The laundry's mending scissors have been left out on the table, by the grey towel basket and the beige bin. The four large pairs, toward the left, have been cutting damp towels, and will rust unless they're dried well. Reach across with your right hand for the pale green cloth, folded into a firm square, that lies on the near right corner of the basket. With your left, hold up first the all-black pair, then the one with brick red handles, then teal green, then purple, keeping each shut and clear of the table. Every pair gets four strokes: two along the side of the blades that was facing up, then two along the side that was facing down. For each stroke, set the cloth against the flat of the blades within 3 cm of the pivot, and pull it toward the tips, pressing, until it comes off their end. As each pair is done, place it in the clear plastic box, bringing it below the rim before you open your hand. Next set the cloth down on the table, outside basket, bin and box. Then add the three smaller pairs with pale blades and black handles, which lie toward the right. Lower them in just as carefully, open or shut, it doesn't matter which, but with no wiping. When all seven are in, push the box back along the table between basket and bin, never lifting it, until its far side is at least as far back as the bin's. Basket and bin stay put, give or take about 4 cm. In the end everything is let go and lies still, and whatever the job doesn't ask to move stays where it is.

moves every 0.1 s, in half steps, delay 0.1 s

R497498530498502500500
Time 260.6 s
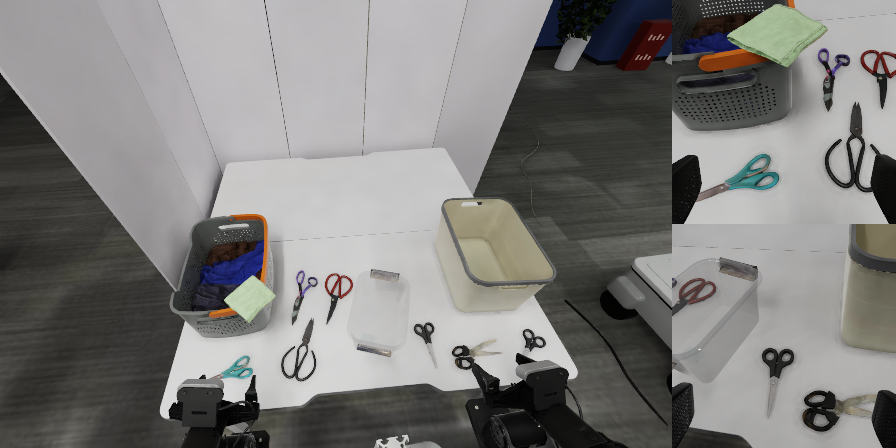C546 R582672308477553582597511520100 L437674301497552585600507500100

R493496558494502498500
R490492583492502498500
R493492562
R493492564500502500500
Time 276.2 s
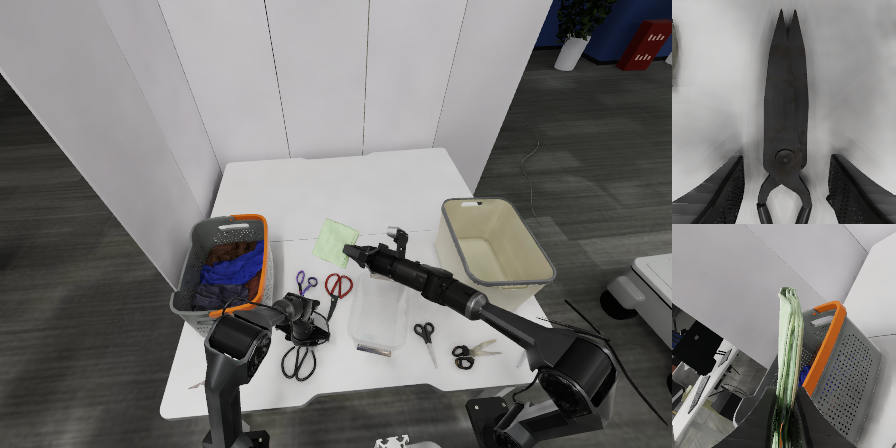C546 R503647368417512554542579546007 L469735344499600499597501477043

L498502500500500500460
L500502498498500500462
L500500498498500500475
L500498498498500500475
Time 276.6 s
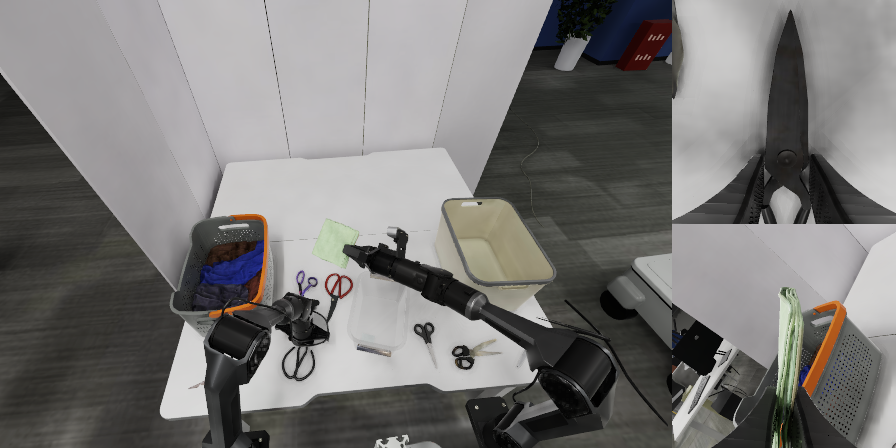C546 R503647368417512554542579546007 L469735344499600499597501477026

L500474498498500500475
L500450498
L508424504504506494490
L517404511512510489490
L519412515514512489490
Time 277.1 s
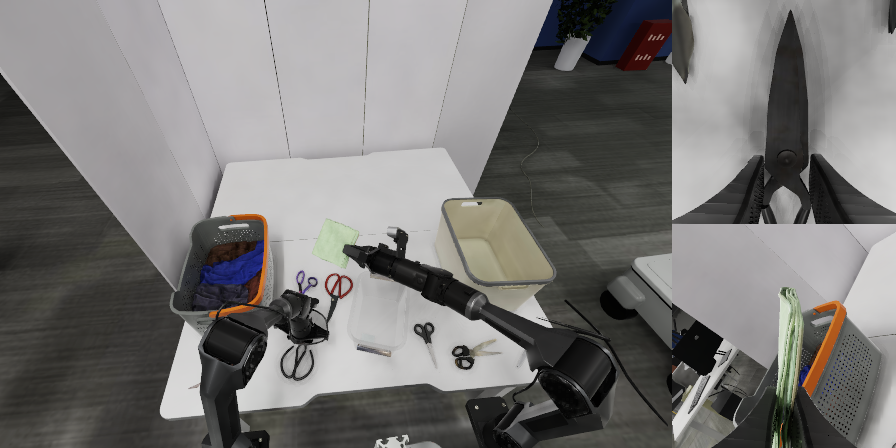C546 R503647368417512554542579546007 L469728343500600500597500474026

L521410513515514485490
L523406511517516481490
L525404511519518479490
L525400513521518479490
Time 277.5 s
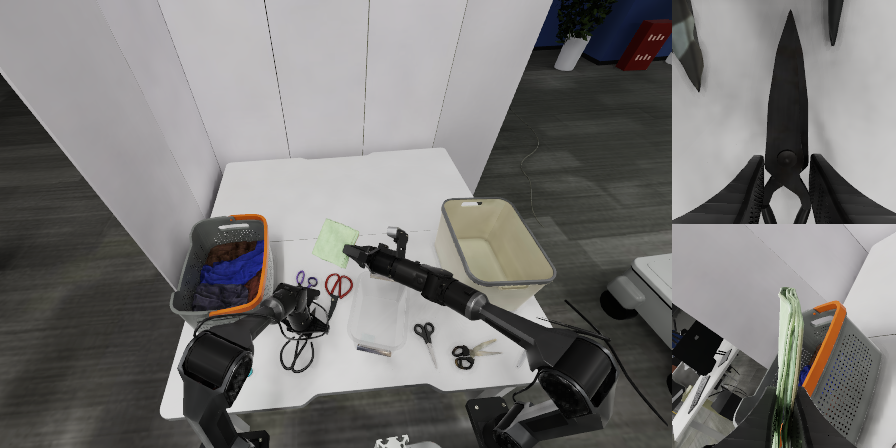C546 R503647368417512554542579546007 L472715345508599508594495466026

L521398515525518479490
L519402513523518481490
L517398513525518481490
L517394515527518481490
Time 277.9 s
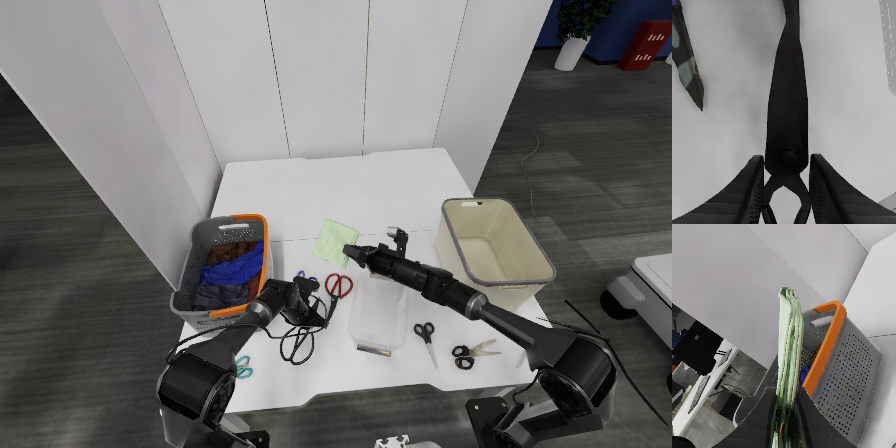C546 R503647368417512554542579546007 L474702346518597517589492455026

L517398513527516481490
R491514484498500498493 L517396513529516481490
R483524471 L515400511529514483490
R481528467498500498493 L514404509527512483490
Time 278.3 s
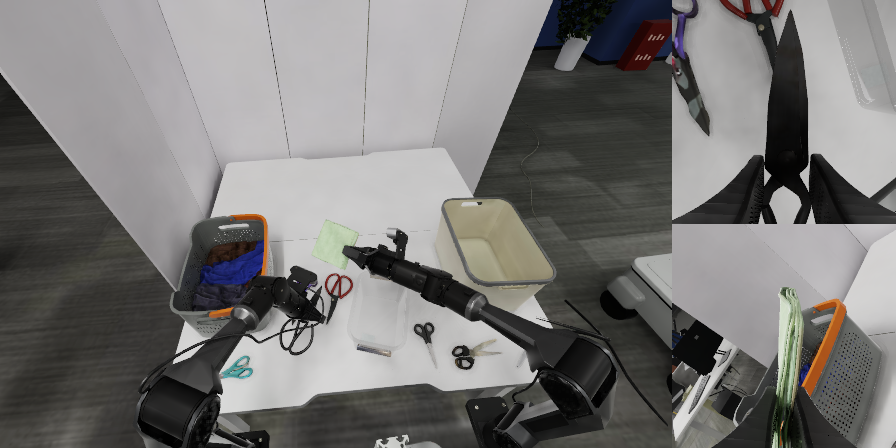C546 R501649366417513554542579545007 L476689348527592527584491446026

R485522475 L512420509521510487490
R487518479 L510444506514506489490
R489516480 L508462504510502494490
R489516480 L506470504508500494490
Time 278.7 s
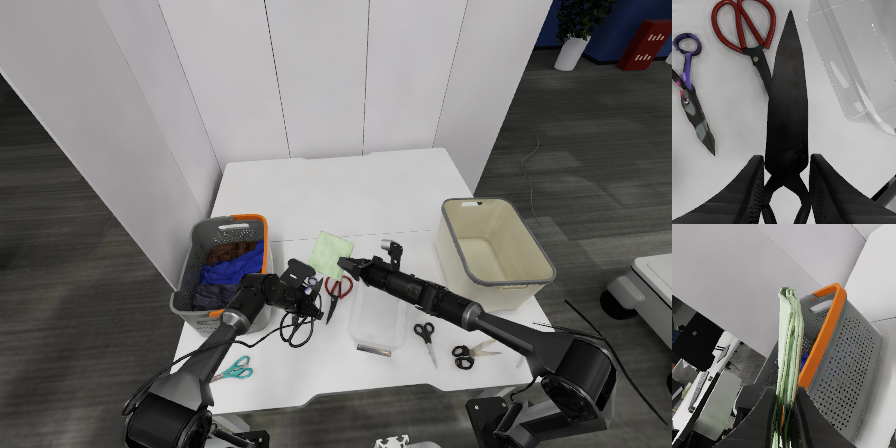C546 R499653361417514554542580543007 L477683349532589532581492442026

R491514482 L506470504508500494490
R491510486 L504472504508500494490
R491508488 L506472504506500494490
R491506488 L506476504506500496490
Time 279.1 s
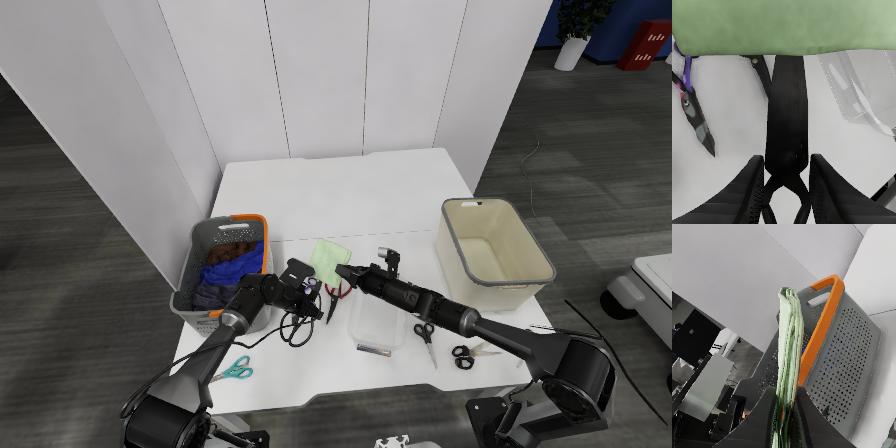C546 R498656359418515555543579543007 L477681349533588533581491442026

R491506486 L504484504
R491504488 L502492502
R494500492
R496496496
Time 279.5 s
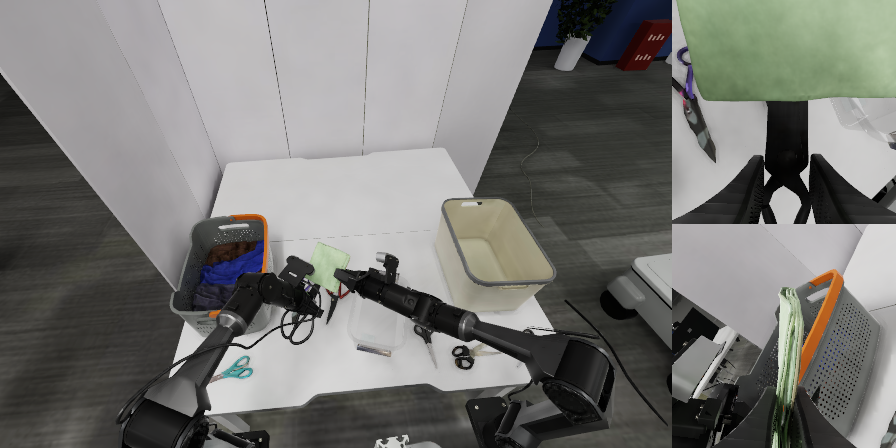C546 R497657357418516555544579543007 L477680349534587535581492442026

R496496498
R496496498
R496496498
hold
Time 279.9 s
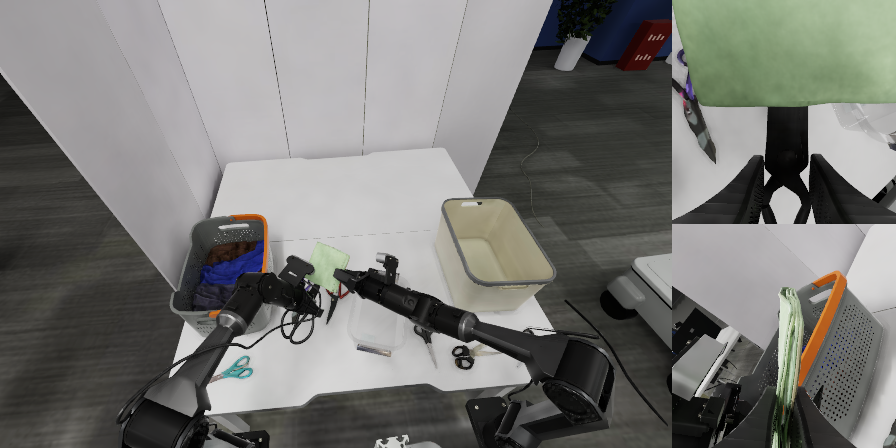C546 R497657357417514554543579544007 L477679349534587535581492442026

hold
hold
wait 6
R491518484
R483536471
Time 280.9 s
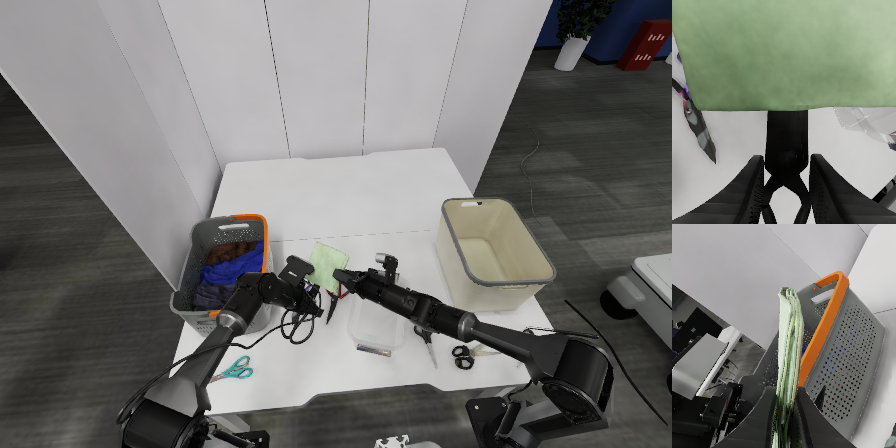C546 R496657356417514554542579545007 L477679349534587535581492442026

R497558486
R514570509
R519554517
R517526517
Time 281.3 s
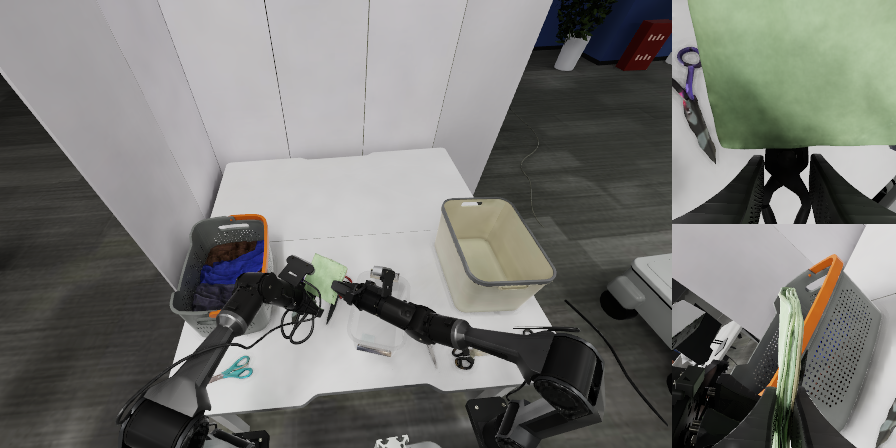C546 R495665354416512553540580545007 L477679349534587535581492442026

R515518515
R530506537496502494493
R545496558496502494493
R545496558496504494493
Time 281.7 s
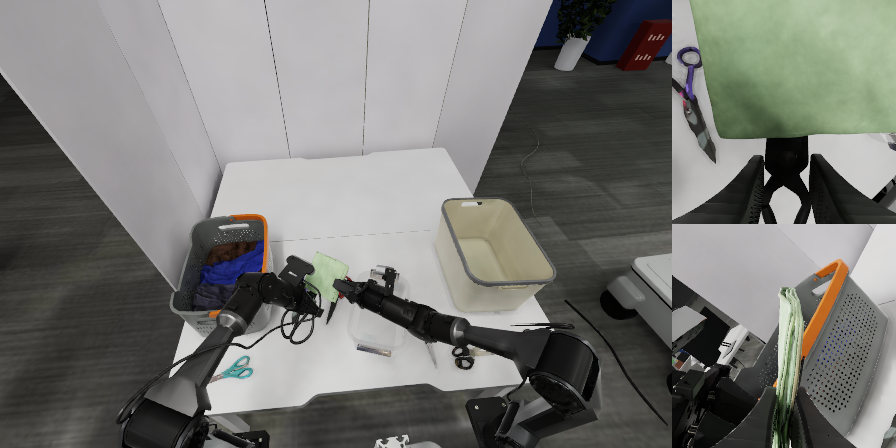C546 R497664357415510552538581546007 L477679349534587535581492442026

R545498556498506492493
R544500552498506490493
R547498556498506490493
R547496556498506490493
